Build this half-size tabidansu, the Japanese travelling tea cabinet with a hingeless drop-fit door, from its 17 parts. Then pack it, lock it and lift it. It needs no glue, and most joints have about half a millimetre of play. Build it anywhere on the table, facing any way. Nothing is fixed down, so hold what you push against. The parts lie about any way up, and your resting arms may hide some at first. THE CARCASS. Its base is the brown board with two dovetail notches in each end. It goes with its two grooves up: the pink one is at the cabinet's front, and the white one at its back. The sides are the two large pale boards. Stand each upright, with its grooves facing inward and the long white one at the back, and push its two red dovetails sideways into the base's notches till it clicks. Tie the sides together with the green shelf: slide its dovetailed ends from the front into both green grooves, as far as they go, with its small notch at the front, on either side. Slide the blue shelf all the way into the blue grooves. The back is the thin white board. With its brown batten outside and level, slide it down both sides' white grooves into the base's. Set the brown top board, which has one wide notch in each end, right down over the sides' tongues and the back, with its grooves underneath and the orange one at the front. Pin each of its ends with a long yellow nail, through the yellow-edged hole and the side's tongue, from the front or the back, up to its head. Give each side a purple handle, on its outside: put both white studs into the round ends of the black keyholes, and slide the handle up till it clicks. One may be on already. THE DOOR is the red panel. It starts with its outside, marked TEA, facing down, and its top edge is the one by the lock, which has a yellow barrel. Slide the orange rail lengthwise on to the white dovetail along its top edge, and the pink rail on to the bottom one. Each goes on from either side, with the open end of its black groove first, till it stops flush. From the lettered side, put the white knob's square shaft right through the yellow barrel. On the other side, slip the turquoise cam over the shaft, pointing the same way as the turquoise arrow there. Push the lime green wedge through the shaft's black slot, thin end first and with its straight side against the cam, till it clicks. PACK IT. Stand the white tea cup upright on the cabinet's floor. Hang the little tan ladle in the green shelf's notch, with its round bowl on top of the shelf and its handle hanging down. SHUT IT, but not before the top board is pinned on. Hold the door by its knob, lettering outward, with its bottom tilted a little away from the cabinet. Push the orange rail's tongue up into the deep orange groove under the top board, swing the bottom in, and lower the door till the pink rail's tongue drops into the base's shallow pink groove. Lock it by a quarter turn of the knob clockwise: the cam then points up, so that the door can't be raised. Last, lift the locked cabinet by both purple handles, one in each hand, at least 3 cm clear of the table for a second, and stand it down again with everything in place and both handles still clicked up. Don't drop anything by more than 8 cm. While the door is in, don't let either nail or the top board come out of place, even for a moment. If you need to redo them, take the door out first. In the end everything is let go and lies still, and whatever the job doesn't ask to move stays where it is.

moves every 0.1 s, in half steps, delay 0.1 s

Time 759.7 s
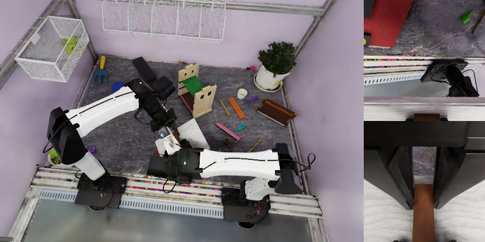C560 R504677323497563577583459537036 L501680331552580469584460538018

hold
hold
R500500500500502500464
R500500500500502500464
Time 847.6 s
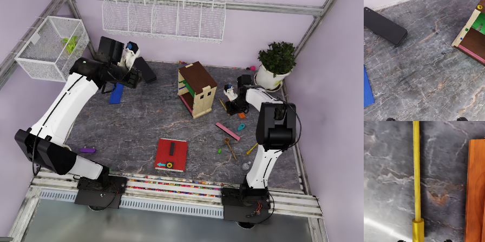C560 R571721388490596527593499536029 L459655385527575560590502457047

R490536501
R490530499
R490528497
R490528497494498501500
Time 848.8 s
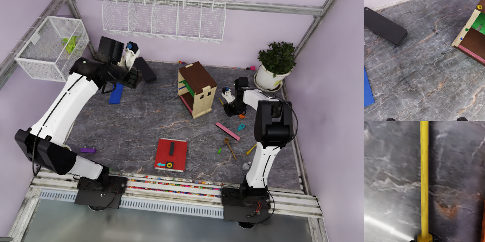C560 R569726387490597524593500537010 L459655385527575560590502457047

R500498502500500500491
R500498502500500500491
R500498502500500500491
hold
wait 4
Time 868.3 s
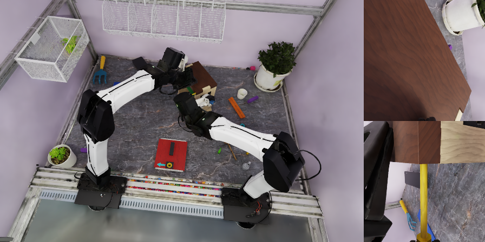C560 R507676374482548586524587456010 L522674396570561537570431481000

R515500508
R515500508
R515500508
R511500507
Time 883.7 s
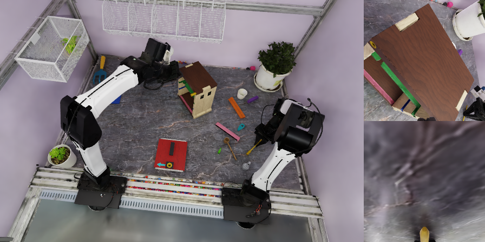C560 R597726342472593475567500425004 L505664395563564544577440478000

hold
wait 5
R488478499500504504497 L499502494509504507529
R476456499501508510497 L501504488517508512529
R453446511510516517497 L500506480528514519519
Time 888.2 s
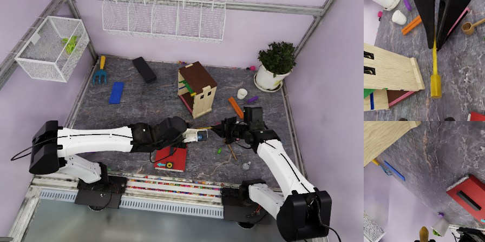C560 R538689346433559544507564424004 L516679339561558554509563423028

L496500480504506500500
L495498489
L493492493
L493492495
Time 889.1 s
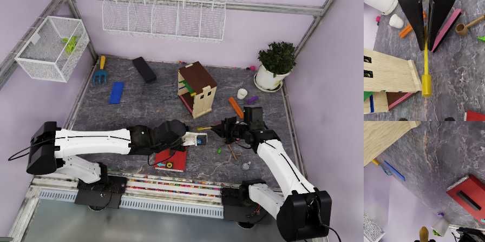C560 R538689346433559544507564424004 L516679337563557553506564424028

hold
hold
hold
L509506507
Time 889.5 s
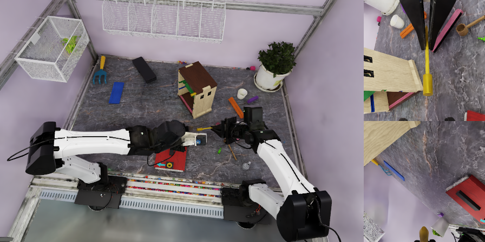C560 R538689346433559544507564424004 L516679337563557553506564424028

L515512512
L522520516500498500500
L526528517
L528530519
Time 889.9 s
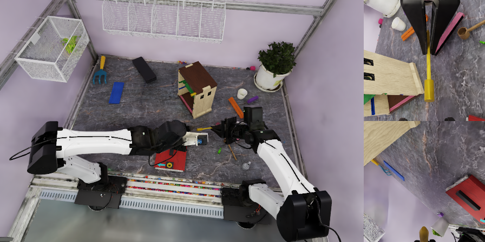C560 R538689346433559544507564424004 L518680337564555553507565424028

L527526523
L520516520
L520512520
L522510518
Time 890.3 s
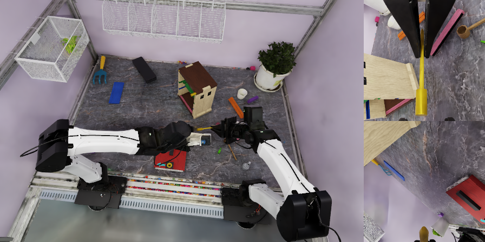C560 R538689346433559544507564424004 L520684339563556554507565424028

L522512520
L518508518
L518504516
L522502516
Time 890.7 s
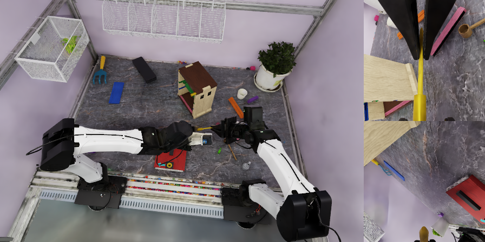C560 R538689346433559544507564424004 L522686341562556555507565425028

L524504517
L524506517
L520500516
L517496512
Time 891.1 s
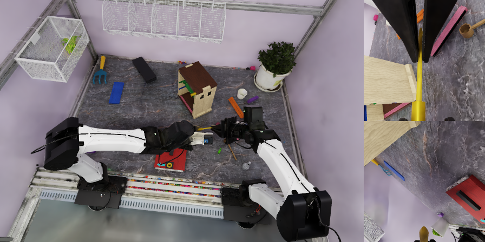C560 R538689346433559544507564424004 L523688342562557555507565425028

L515492510
L515494508
L513494509
L513494509
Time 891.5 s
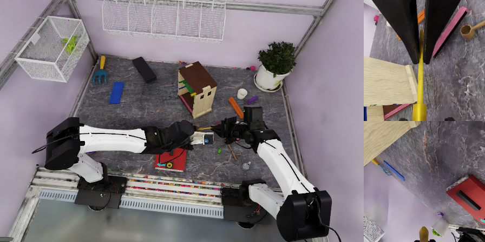C560 R538689346433559544507564424004 L523687342562556555507565425028

L511496507
L506500503
L502502500
L500502500
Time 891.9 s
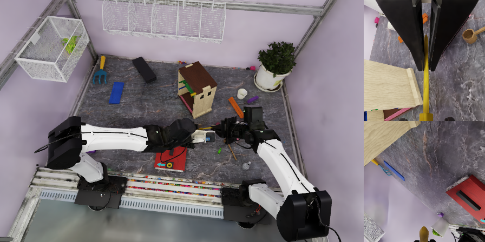C560 R538689346433559544507564424004 L525687343563556554507565424028

hold
hold
L500500502500500500472
L500500500500500500472
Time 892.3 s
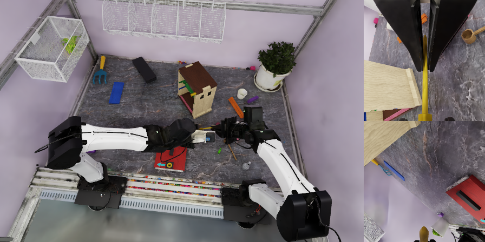C560 R538689346433559544507564424004 L525687343563556554507565424020

L500500500500500500489
L500502500500500500491
L500502500500500500491
L500502500500500500491
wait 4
R500500500500500500530
R500500500500500500530
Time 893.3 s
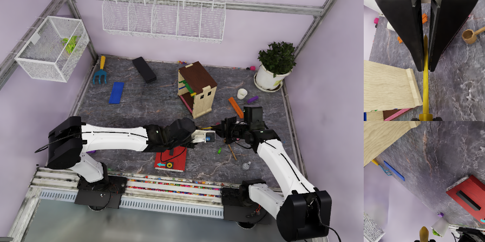C560 R538689346433559544507564424008 L525687343563556554507565424010

R500500500500500500521
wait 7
R505498493
R510494485498496500500
R515492476498494498500
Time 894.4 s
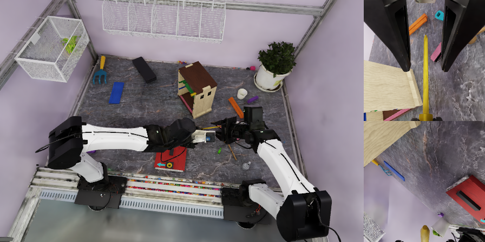C560 R538689346433560544507564424033 L525687343563556554507565424010

R515488468498490498500
R517482470502488496500
R523478473503488494500
R525474493510486485500
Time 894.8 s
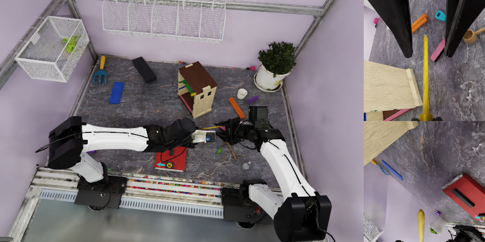C560 R542687344433561543509564424033 L525687343563556554507565424010

R525476509518482478500
R515474528525476473500 L474494499504500500491
R511476541529472471500 L450490500510500499491
R503474544531472470467 L424480507516502496491
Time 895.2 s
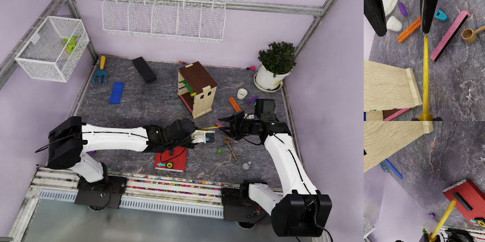C560 R545681348435562544521570432033 L524688343563556554507565424010

R499472544533470472467 L417464517519502492491
R498480532528476477487 L436460519519504490491
R491484531526474477500 L440466523517504492491
R487486530524474479500 L439474527517506494491
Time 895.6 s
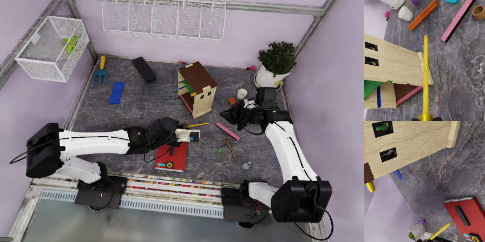C560 R546676356436562546537577447000 L510685346564550558509571430010

R485484532524476479500 L437480527515504494491
R485486532524476479500 L438476535515504494491
R485486532524476479500 L444472539517504492491
R486486534524476479500 L448474542517504494491
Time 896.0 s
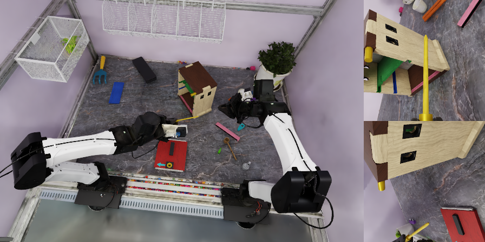C560 R544672361436562546549578462000 L499682352564545563511575435010

R486488534524476479500 L453474546519504494491
R483490532524476479500 L457472549519504494491
R483490532524476479500 L458472555519504492491
R481492532524474479500 L464470558519504492491
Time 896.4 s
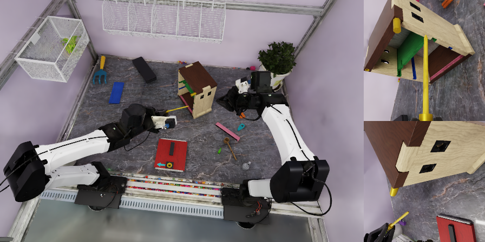C560 R542669368436562546559578477000 L488680362562538568515580442010

R482492534524474479500 L469470562521504492491
R481494532524474479500 L473472565519504494491
R486498520516482484500 L489480542514506496491
R484500520516482484500 L493478545514504496491
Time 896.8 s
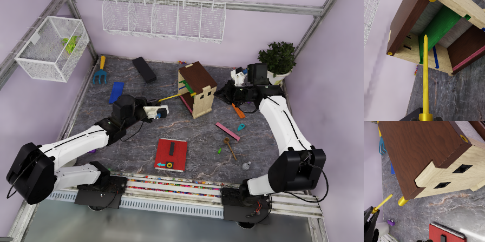C560 R540667374436561546567574494000 L480678374560532573519584448010

R482498522516480484500 L494470557515504494491
R479496531520478482500 L485468578517498494491
R478498533522476481500 L484464590519496494491
R476500533524476479500 L492460589519498492491
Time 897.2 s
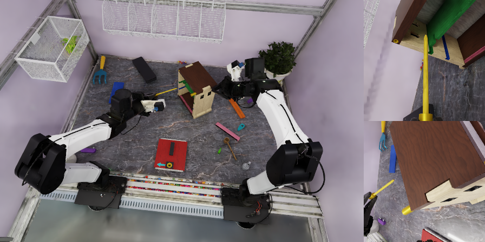C560 R537665378436561546571570508000 L477679383558530576520585451010

R475502531522476479500 L497460585517498492491
R472500537526472477500 L499470577511494493491
R470500542530468477500 L500478570508490495491
R467502546533466474500 L516486553502494496491
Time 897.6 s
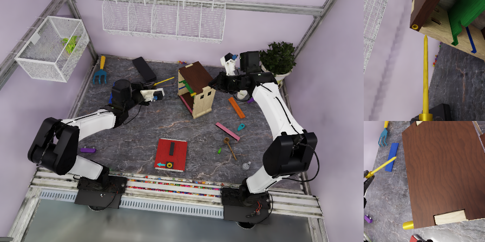C560 R534663385435561546575561525000 L475678396556525579523587456010

R465508544533464472500 L529492541
R461510545535464472500 L523490526
R461510545535464472500 L516490514
R461512543535464472500 L511486507
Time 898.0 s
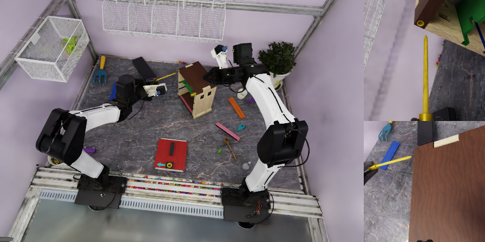C560 R529663393434561545575546548000 L476679402554526580524587456010

R461514543537464472500 L509484507
R458518541537464472500 L509484507
R458522539535464472500 L509486507
R456522541535464474500 L509488505
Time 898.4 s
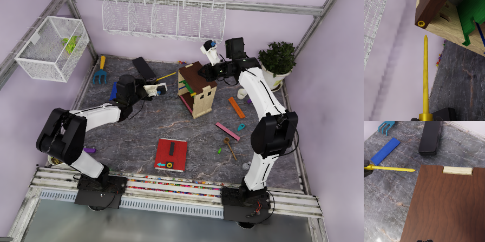C560 R523663400434560545569526567000 L477678402554525580524587457010

R456522539535466474500 L504494504
R466520524524474481500
R470518519521480486500
R472514517517484490500
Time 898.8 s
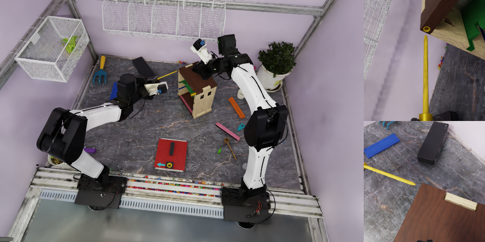C560 R518665406433560544559508580000 L478677403554524581526586457010

R472512519515486492500
R476518515511490493500
R479524510506494495500
R485526506
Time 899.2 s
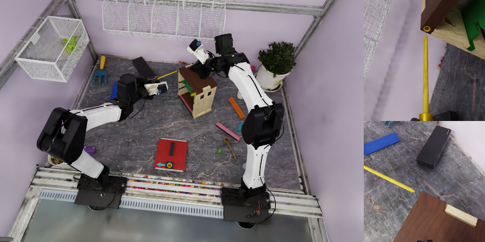C560 R515665408432559544555500584000 L478677403554524581526586457010

R484532504500496498500
R486540502
R486544500494498497500
R486540498494498497500
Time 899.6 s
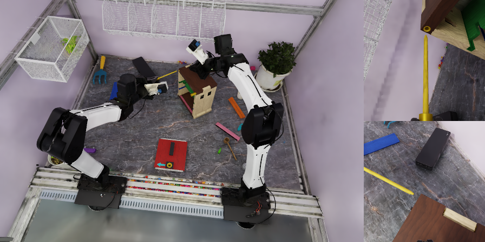C560 R515666409432559544554498584000 L478677403554524581526586457010

R486532498494498499500
R488528497
R490528499
R490528499
R490528499
R490526497
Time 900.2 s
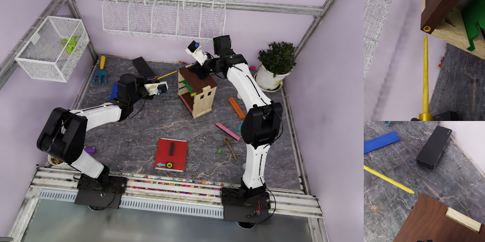C560 R514668409432559544553499585000 L478677403554524581526586457010

R492518499
R496506498
hold
R502496502
